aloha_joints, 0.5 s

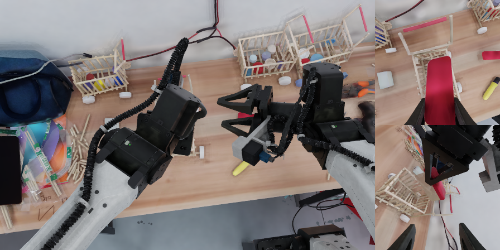R joints 0 72 41 -15 -63 -107, 283 -81 197, 32 89 -33, 50 13 86, 55. L joints -41 80 63 -43 -11 -22, 283 27 172, 51 -18 -84, -29 -96 3, 34. Camera 53 24 816, 33 -4 -94, -13 -99 0
[-0.719, 1.389, 1.106, -0.748, -0.200, -0.379, 0.36, -0.009, 1.249, 0.710, -0.260, -1.099, -1.871, 0.59]

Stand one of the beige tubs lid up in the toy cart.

[-0.749, 1.485, 1.083, -0.673, -0.306, -0.527, 0.31, -0.141, 1.475, 0.840, -0.612, -0.821, -1.644, 0.59]
